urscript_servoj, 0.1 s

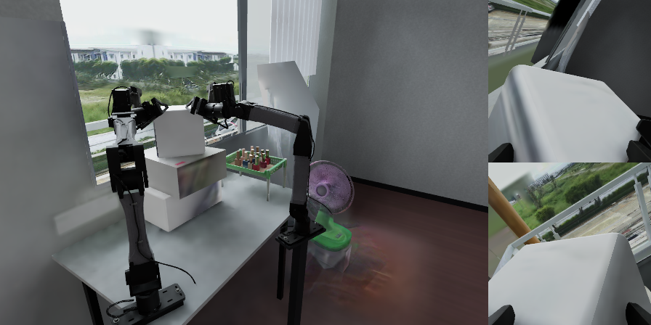R joints 39 89 103 -20 29 31, 413 -82 482, 98 16 -11, 9 -87 -48, 88. L joints -14 106 119 -16 47 -31, 466 63 481, 47 -88 -5, -72 -42 55, 90. Camera -658 444 705, 76 -54 -36, -58 -81 0
servoj([0.6773, 1.5599, 1.7937, -0.3409, 0.5122, 0.5481]) # right
rq_move(12) # right
servoj([-0.2502, 1.8587, 2.0791, -0.2730, 0.8223, -0.5411]) # left
rq_move(5) # left

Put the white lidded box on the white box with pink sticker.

servoj([0.6646, 1.5442, 1.7949, -0.3593, 0.4797, 0.5453]) # right
rq_move(15) # right
servoj([-0.2376, 1.8779, 2.1234, -0.3000, 0.8428, -0.5371]) # left
rq_move(6) # left
